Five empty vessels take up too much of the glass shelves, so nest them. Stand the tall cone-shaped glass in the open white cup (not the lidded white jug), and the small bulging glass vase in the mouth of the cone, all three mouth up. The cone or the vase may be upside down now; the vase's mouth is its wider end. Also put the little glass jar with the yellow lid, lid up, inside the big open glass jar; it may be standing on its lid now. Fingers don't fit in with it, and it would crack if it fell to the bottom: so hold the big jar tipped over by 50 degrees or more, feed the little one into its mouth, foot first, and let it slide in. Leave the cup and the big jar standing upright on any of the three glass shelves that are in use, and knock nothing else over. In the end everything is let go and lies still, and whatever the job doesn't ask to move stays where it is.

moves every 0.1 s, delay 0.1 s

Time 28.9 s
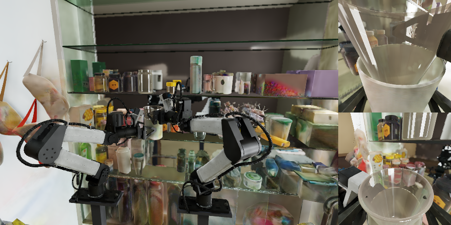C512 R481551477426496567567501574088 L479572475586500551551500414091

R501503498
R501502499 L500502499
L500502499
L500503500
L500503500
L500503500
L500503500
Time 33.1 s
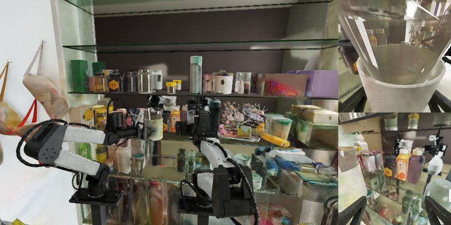C512 R522565473471498596596502530094 L479573474587501550550499413091

R531517511503518501500
R534517511503520501500
R536516511504521501500
R532514509504518501500
R532515508504517501500
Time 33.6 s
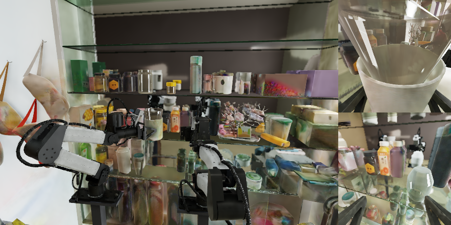C512 R534574477493500600600502507094 L479573474587501550550499413091

R529513507504515501500
R527515508504514501500
R520513507503511501500
R516512507501509501500
R513509507501507500500
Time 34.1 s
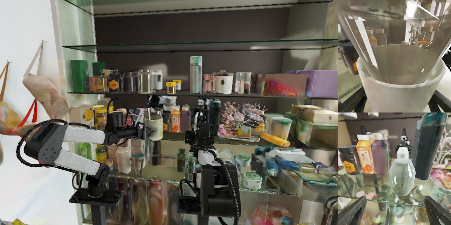C512 R542579479506499600600502494094 L479573474587501550550499413091

R512510507501506500500
R511512507500506500500
R508510505500505500500
R506508505500503500500
R505509505500502500500
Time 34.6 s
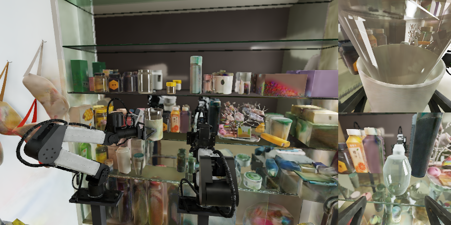C512 R544581481511500599599502489094 L479573474587501550550499413091

R504511506499502500500
R503511505
R502508503
R502505501
R502504500
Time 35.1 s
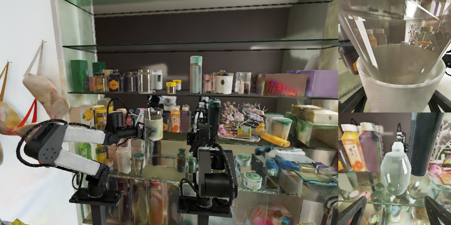C512 R545583482511502599599502489094 L479573474587501550550499413091

R502505500
R502506500
R502505501
R502503501
hold
